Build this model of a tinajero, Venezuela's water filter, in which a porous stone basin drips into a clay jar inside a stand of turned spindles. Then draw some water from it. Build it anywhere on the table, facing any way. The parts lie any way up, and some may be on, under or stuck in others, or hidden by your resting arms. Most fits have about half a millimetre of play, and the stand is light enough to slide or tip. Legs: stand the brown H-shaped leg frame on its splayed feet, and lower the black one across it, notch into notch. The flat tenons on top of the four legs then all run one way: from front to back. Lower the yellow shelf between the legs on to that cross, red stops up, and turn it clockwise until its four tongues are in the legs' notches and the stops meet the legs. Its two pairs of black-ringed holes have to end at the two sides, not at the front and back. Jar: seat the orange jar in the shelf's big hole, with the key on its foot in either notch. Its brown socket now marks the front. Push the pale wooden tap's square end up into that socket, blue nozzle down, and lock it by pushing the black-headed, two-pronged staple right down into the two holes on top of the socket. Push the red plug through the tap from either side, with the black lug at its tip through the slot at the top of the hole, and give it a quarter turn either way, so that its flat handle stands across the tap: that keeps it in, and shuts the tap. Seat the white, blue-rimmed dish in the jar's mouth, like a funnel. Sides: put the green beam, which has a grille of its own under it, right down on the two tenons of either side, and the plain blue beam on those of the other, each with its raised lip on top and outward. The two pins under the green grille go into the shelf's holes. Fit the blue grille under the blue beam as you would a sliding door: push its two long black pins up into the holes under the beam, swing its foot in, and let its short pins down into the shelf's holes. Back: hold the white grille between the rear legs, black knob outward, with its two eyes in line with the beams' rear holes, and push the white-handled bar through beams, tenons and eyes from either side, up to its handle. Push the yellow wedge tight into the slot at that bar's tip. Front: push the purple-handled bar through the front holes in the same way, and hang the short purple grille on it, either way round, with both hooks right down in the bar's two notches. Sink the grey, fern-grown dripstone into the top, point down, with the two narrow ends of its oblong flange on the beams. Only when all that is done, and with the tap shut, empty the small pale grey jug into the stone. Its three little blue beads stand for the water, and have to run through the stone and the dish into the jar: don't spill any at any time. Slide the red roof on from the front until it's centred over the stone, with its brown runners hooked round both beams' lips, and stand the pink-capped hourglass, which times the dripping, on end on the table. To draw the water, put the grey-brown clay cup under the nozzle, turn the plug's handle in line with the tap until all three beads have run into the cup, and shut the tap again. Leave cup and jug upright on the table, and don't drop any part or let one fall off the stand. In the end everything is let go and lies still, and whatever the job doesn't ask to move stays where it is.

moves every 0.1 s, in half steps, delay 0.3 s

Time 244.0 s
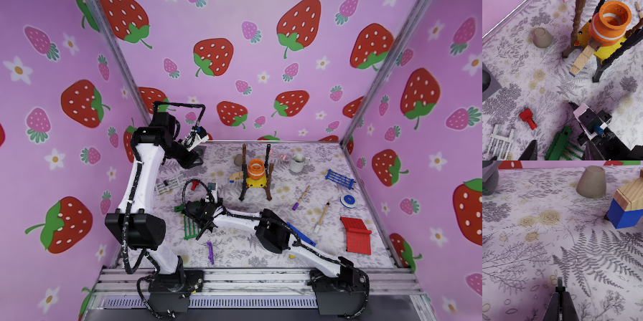C550 R471709378513544589599499486004 L460646379544582537565500424039

R510436497482494504497
R512428494473490513497
R518426489465488517497
R520432483463486520497
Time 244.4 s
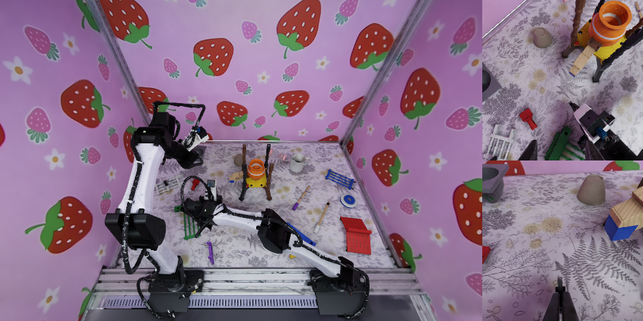C550 R470702378512546588599500487004 L460646379544582537565500424039

R523450475460486518497
R525470469458484516497
R526480465458486516497
R527480463458488516497
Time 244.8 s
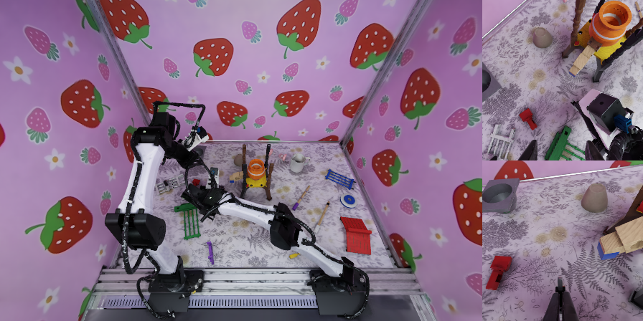C550 R472686378501558582599511491004 L460646379544582537565500424039

R529472464459490522497
R532468464461492523497
R538460461458494526497
R541454461456496530497
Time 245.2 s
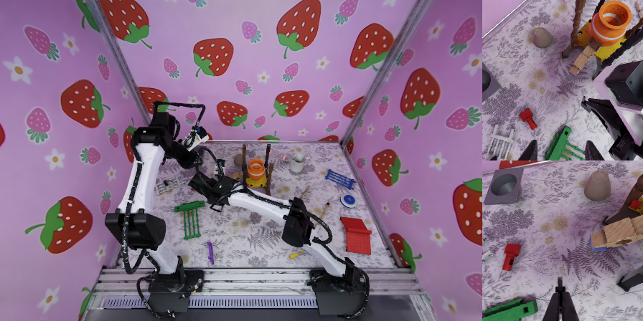C550 R476678374490571570598520495004 L460646379544582537565500424039

R529474467466496522497
R533476465465498521497
R536478462462498524497
R544468460459500529497
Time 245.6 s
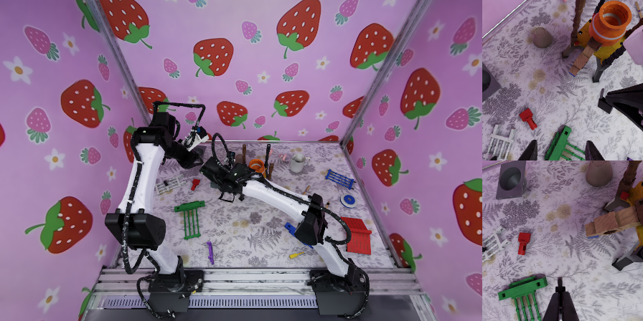C550 R483667371477578558594533492004 L460646379544582537565500424039

R553454465458502534497
R537460470467502528497
R535464469467502528497
R535472466464502528497
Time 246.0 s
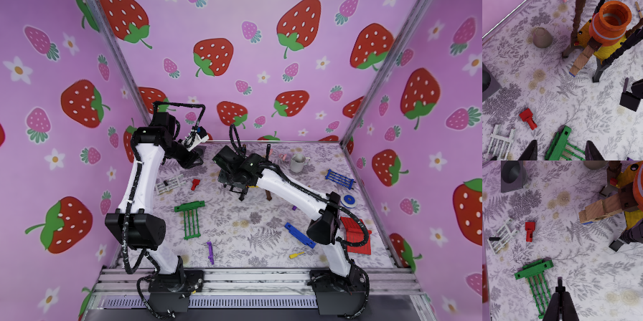C550 R490659368467582546589544485004 L460646379544582537565500424039

R529484471466502522497
R538472476468504526497
R541462478467506531497
R533468479473504527497
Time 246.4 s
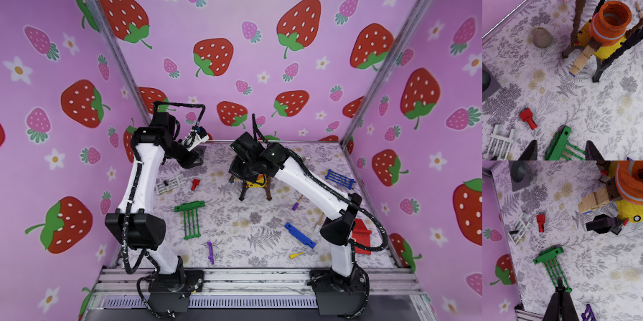C550 R498650366457582538581554476004 L460646379544582537565500424039

R537462483471506529497 L501488498501498498505
R539462484470506530497 L501474498502498497505
R532474487473506527497 L501472498
R543464492473510533497 L523448499507496490500
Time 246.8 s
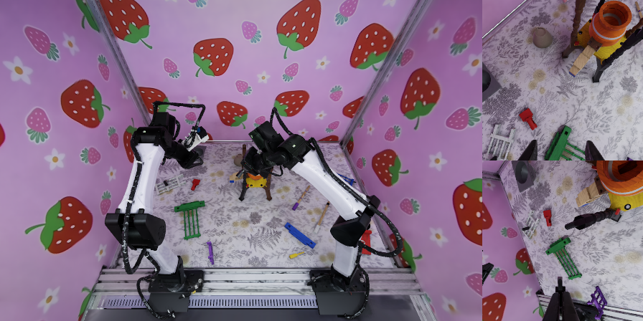C550 R505641366447578533571562467004 L460646379544582537565500424041

R548454493473512537497 L544430498507492483500
R552452501473512540497 L564424500511490476500
R550454507477514538497 L580426502511488471500
R539464504478510533497 L581434505510488470500
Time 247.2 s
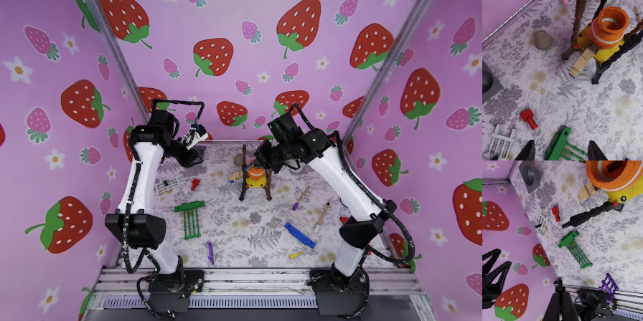C550 R514634367439573530559568455004 L461641379544580540567500426043

R536468509481510533497 L582428510515486466500
R537468517482510534497 L584422514519484464500
R541468522485512534497 L584418514520484463500
R544464528488514533497 L584420514520486460500
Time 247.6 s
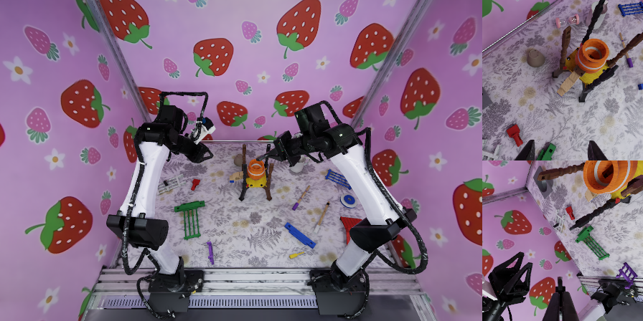C550 R525626370431565533542572445004 L473636380552574542569492428043

R545464533492514534497 L583422516521486458500
R544464535493514532497 L579426518520486460500
R542468538496514529497 L583420516522488457500
R539470541497512528497 L585416516523488455500
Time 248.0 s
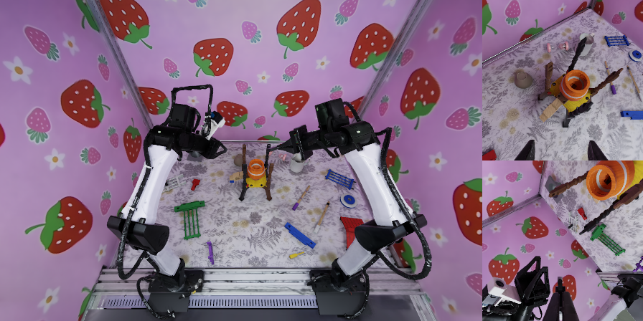C550 R536620375428557539525574437004 L486630381560564548571483432043

R530476537499508524497 L572418513524488458500
R517478537502506521497 L573414512523486455500
R504482538503504517497 L574412510524486451500
R496488532502502514497 L560416507524488458500
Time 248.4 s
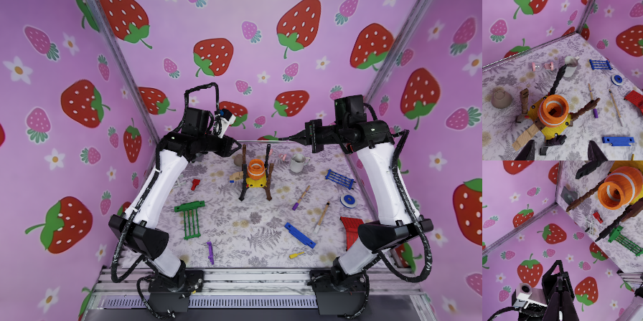C550 R546616381427550547509575434004 L500628382569552550569472433043

R493494527502500511497 L562412503524490451500
R491498523500498510497 L566408501525488446500
R489502519500496507497 L573412492525490439500
R490504517500494507497 L572408486523490438500
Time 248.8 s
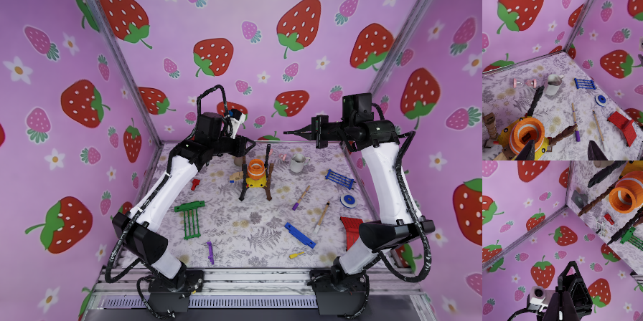C550 R548613384427546551503576435004 L512625383575539554566463435043

R490504517500494507497 L543406492525490446500
R490506517500494507497 L529400491525490446500
R491506516499496504497 L521406488525490449500
R493508512 L522416484520492453500
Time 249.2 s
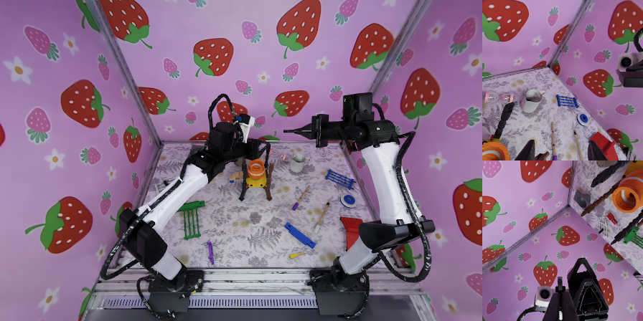C550 R548613384427545551502576435004 L525626382581522555558451435043

R495508506 L516418482518494461500
R499504502 L509418484520492463500
L504428488519492464500
L506442485515492466500
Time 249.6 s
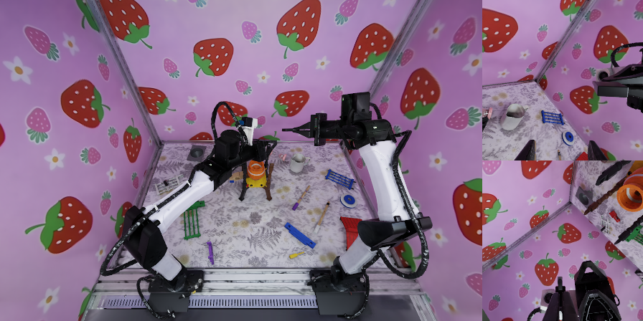C550 R547613386425544550501576435004 L530623381582508557551444434043

R501504498 L503442485515494469500
R501504498 L506440489514494471500
R501504498 L506444492514494471500
L506450495513494475500
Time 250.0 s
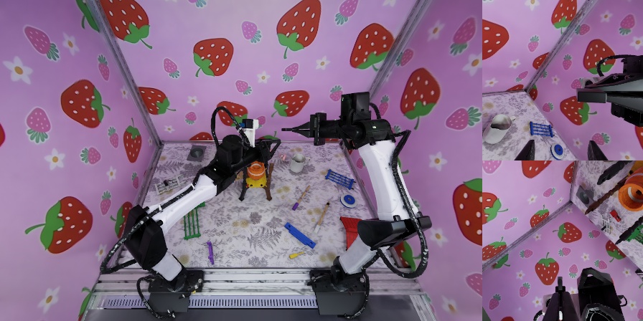C550 R547613386425543549501576435004 L533621379581498558546441434043

L505462496510494480500
L501470498508494486500
L498472499507496488500
L498474499507496490500
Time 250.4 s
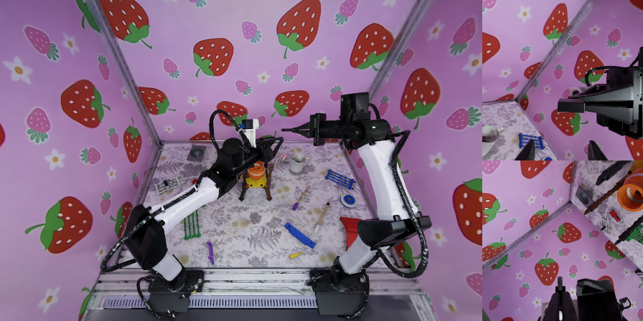C550 R547614386425543549501576435004 L534617379580489558541440432043

L498474499507496490500
L498480499506496492500
L498486499504498495500
L500494500
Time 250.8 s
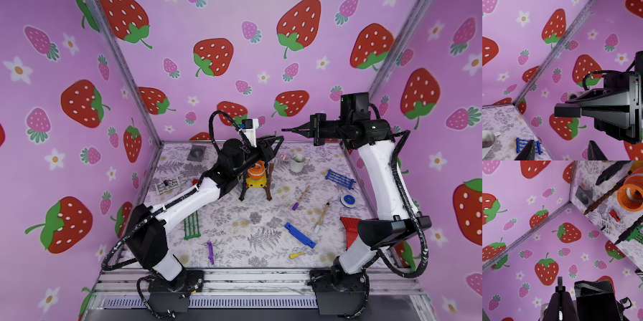C550 R547614386425543549501576435004 L534615379579486559540440431043

hold
hold
hold
L506500509498502499500
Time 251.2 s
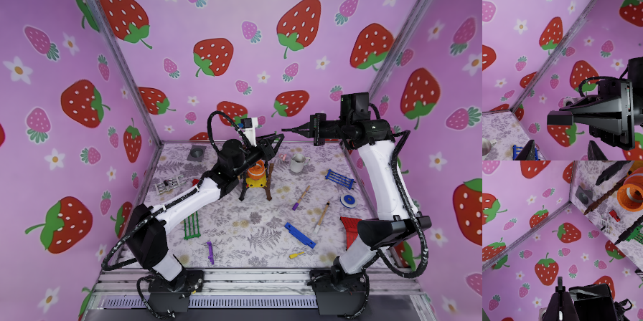C550 R547614386425543549501576435004 L534613379578483560540440431043

L511496518500504497500
L519494524
L521480525502506494500
L519466514505506494500
L517462507505506494500
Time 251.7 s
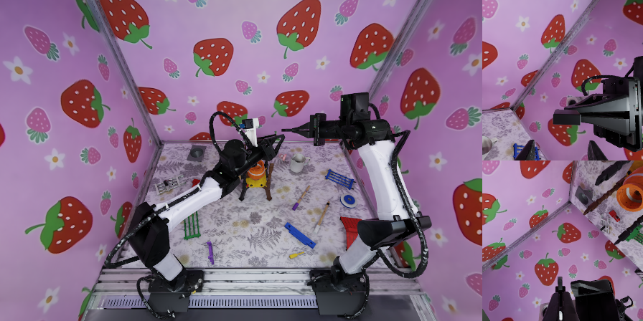C550 R547614386425544549501576435004 L536617381579485560540438432043

L516464502506504495500
L510470503505504496500
L509474504
L512476504
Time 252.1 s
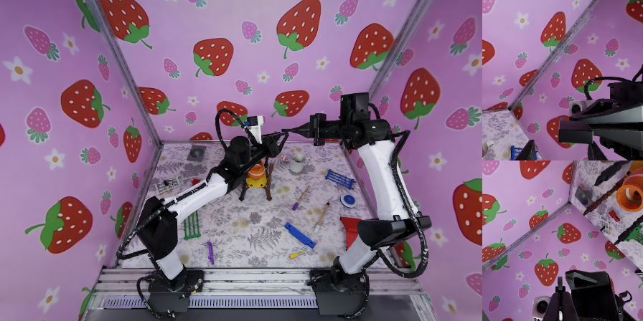C550 R547614386425544549501576434004 L539615384579483559538438432044

L515476506
L515478503
L510484503
L506486499
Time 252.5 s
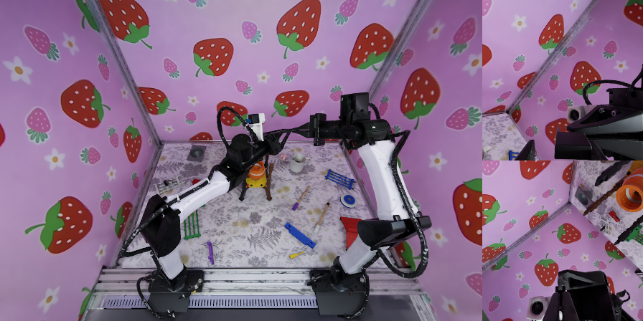C550 R547614386425544549501576434004 L541614385579482559537438431043

L503488500
L501486498
L501486498
L501486498
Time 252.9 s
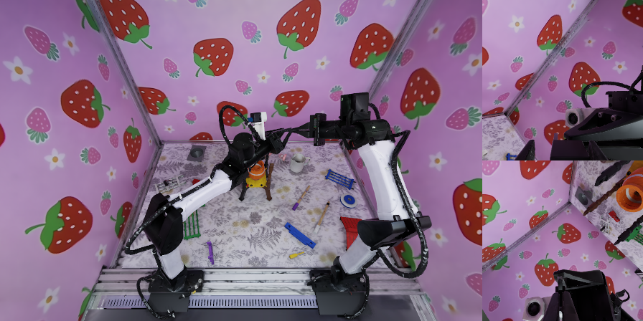C550 R547614386425544549501576434004 L542613386579482558537438430044

L501490498
L501496498
hold
L501502498499500502460
L500500500500500500460
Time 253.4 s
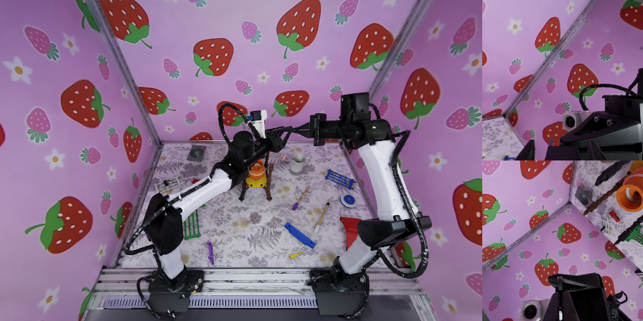C550 R547614386425544549501576435004 L542611386579481558536439430044

L500500500500500500476
L499500502500498500476
L499498502500498500476
hold
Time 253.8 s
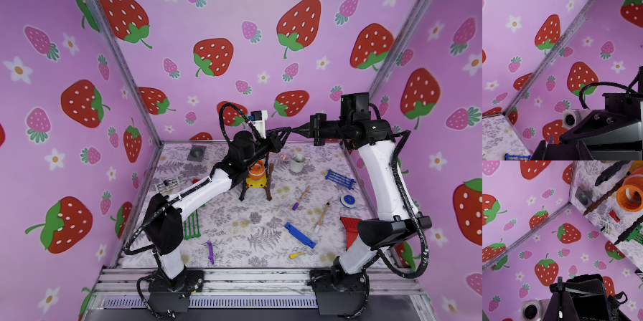C550 R547614386425544549501576435003 L542612386580482557536439430025

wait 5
R500500500500500500520
R500500500500500500520
R500500500500500500515
hold
hold
hold
hold
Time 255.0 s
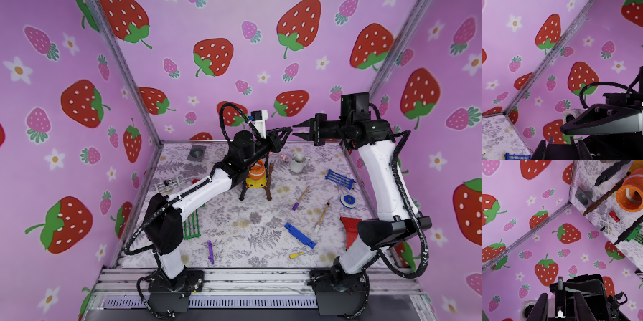C550 R547614386425544549501576435022 L542612386580482558537438430025

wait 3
R509494494
R517490487
R530482480
R536472472
R533468469
R527470467
R513484475 L481496499500500503490
R505492484 L462492497502498507490
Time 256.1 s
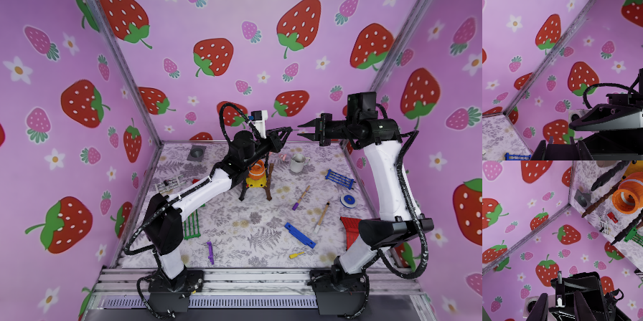C550 R553611384426544551500576435022 L542612386580482558537438430025

R500496490 L451498499504500518490
R500494493 L442502497505500526490
R486500485500498500500 L441514499507504538490
R469504477500498497500 L450526498508506546490
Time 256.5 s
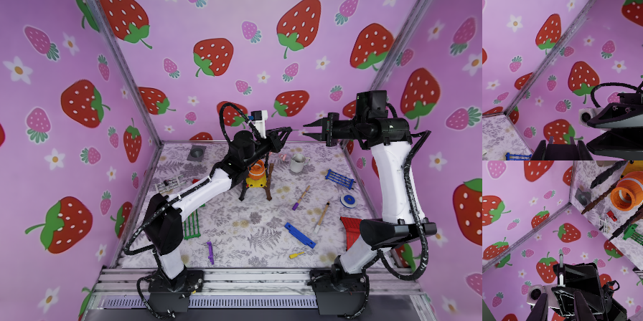C550 R554610382425544550501575434022 L541612386580484558538440430025

R450520466499498494500 L457540501508510553490
R437532464499502492500 L460544500508514556490
R455528480500506493500 L470530493506512542490
R463534493503512490500 L473532493504514538490
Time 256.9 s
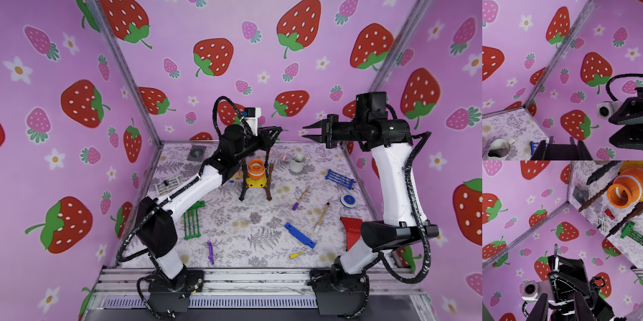C550 R551611378425545548503575434022 L533615389582497558549450428025

R463542500506514485500 L476540492503514537490
R454556496504516481500 L472542497503516537490
R450562500508518476500 L466550502502516538490
R457564511514524471500 L465564504501520543490
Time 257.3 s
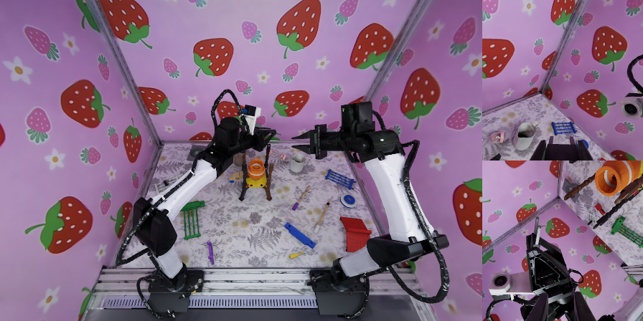C550 R543617371427550546509574434022 L529619389584511553553464424025

R470556520515526473500 L470566500499518539490
R473558533520530470500 L462574497498524540490
R475560541523534465500 L455580494498528543490
R472566541528536461500 L445584494500534544490
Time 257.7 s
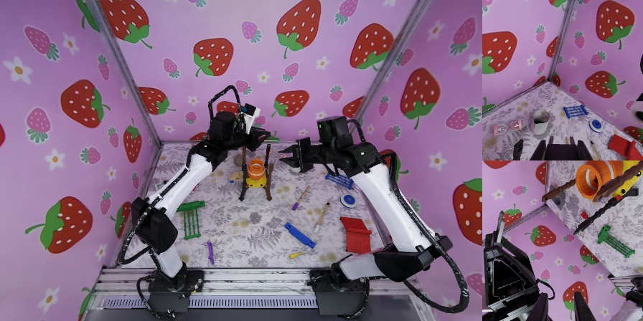C550 R532628366434558548519574435022 L524623391584523549554476419025

R474566545530538460500 L438590489498538546490
R478564553532540464500 L436596483496544542490
R480562555533540465500 L436598475496546536490
R487550548527534473500 L450580470493540527490
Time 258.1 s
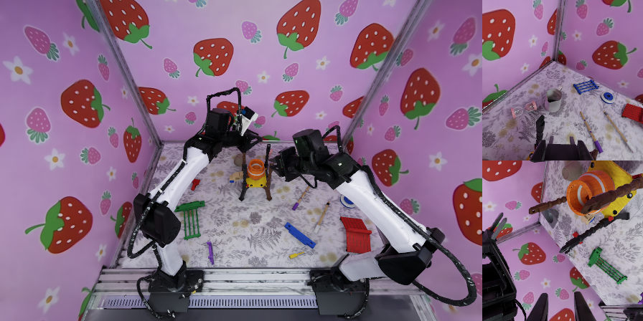C550 R526638367450563559528576442022 L516632394583539541548489413025

R486542542527534477500 L453578470493540520490
R486536537528532479500 L453574473495540514490
R480540530528532479500 L449574475494540511490
R478548523528532479500 L451582482495536506490
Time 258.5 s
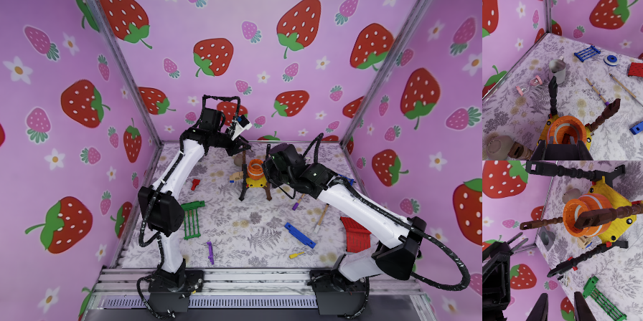C550 R522646371467561572534579448022 L508644394580553527534497406025

R477550521529532481500 L463586483495536504490
R480548517532532484500 L470588480496534499490
R475548514535534486500 L490592480494530498490
R473550510538534486500 L505594479494524495490
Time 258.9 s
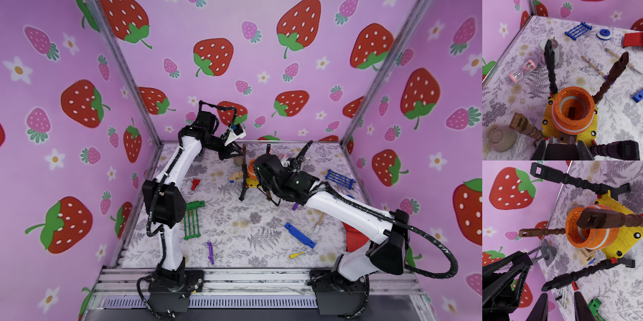C550 R517653372479555581538581455022 L500656396580558516519501402025

R480538507532530491500 L512572477492518494490
R483538503532530494500 L520556480492512494490
R484538501535532496500 L527540483495508494490
R475556494537532497500 L524528481493506492490
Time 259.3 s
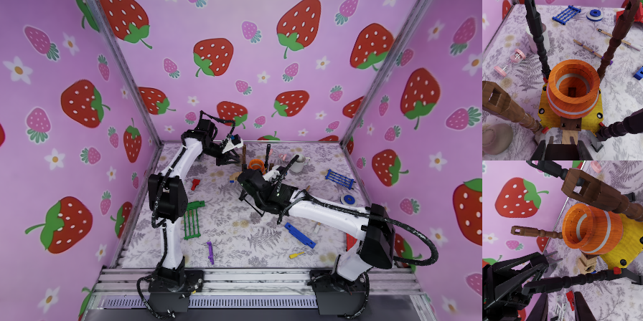C550 R511661372491544589541583463022 L498669395580560507508502400025

R466574490537532497500 L517520480490504493490
R479556492528526499500 L505508484489502494490
R480550497526526502500 L500506483488500493490
R479550502526524505500 L500506480486500495490
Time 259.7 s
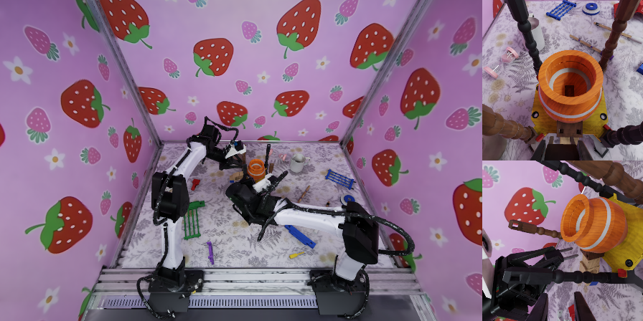C550 R505668371500531595540587471022 L502674395580559507504505400025

R470562503525524503500 L500506480485500494490
R476550499519518501500 L499502482486500495490
R479536505516516502500 L499498484490500497490
R483518513514514505500 L499500487491500498490
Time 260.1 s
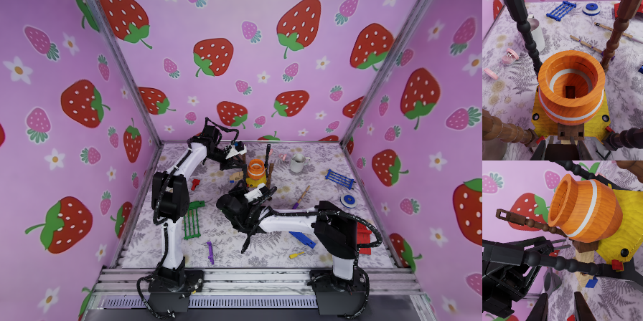C550 R501678371507522597538590477022 L502675395581559506504505400025

R482524514512512504500 L499500492
R486536512508512499500 L499498494
R492536507508510496500
R494530508506510495500
